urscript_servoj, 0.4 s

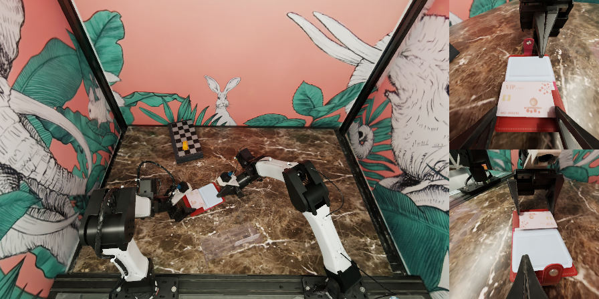R joints 32 142 101 -38 -65 -77, 333 73 25, -39 82 -42, 91 42 -2, 0. L joints 5 98 30 9 50 52, 306 199 21, 39 -74 -55, -88 -47 1, 84. Camera -124 67 878, 64 -1 -77, 0 -100 2
servoj([0.5512, 2.4718, 1.7579, -0.6679, -1.1300, -1.3445]) # right
rq_move(255) # right
servoj([0.0866, 1.7103, 0.5170, 0.1657, 0.8743, 0.9023]) # left
rq_move(24) # left

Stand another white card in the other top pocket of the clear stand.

servoj([0.5513, 2.4953, 1.7377, -0.6781, -1.0478, -1.3423]) # right
servoj([0.0940, 1.6774, 0.4980, 0.1437, 0.8707, 0.9204]) # left
rq_move(34) # left
